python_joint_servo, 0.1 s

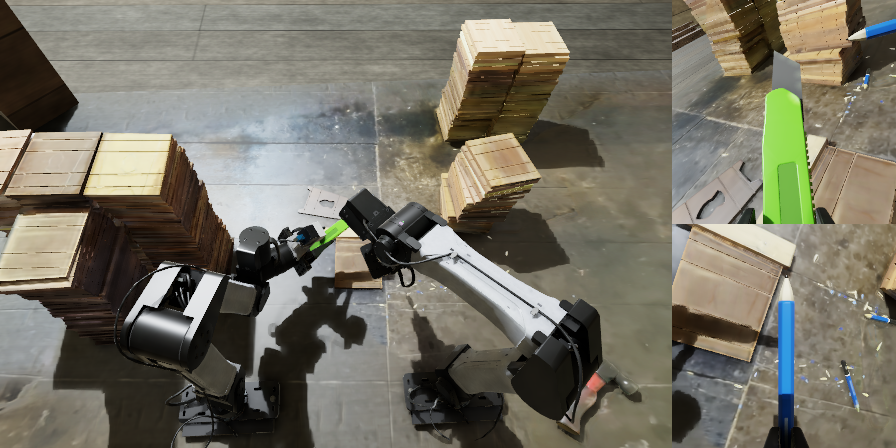R joints 39 76 68 -70 20 19, 234 -114 182, 37 -15 -92, 26 -93 25, 7. L joints -17 93 21 56 38 28, 320 22 123, 54 -81 -21, -82 -47 -31, 33. Camera -117 9 875, 53 -2 -85, -5 -100 -1
right.servo_j([0.686, 1.320, 1.182, -1.223, 0.357, 0.331])
right.gripper.move(0.007)
left.servo_j([-0.293, 1.615, 0.371, 0.974, 0.668, 0.490])
left.gripper.move(0.033)

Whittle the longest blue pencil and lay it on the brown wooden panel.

right.servo_j([0.687, 1.318, 1.181, -1.210, 0.360, 0.334])
right.gripper.move(0.000)
left.servo_j([-0.179, 1.529, 0.416, 0.821, 0.866, 0.280])
left.gripper.move(0.000)
